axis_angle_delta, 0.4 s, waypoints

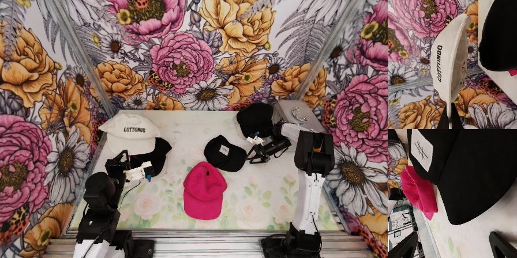R 366 -227 47, -22 81 -55, 22 -51 -83, 88. L 275 306 260, 99 2 -11, -11 13 -98, 3. Camera -61 58 795, 64 -1 -76, -1 -100 0

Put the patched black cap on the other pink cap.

right position: -0.2 2.3 -0.2; rotation: -0.94 -0.32 0.14 1.5; gripper: 6.9
left position: 0.0 0.0 0.0; rotation: 0.92 -0.36 -0.17 0.1; gripper: 0.0
